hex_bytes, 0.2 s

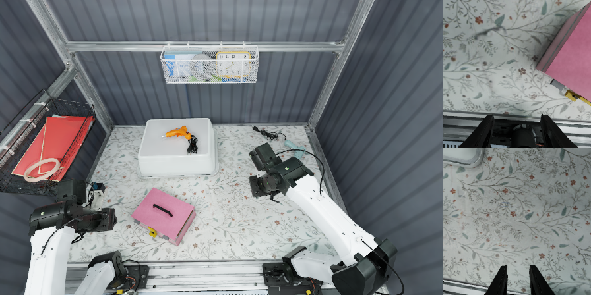R 131 663 368, -8 93 37, 98 0 20, 22. L -398 709 264, -3 96 29, 100 0 9, 50. Camera 867, -1 77 64, 100 1 0

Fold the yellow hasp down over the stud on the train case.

done
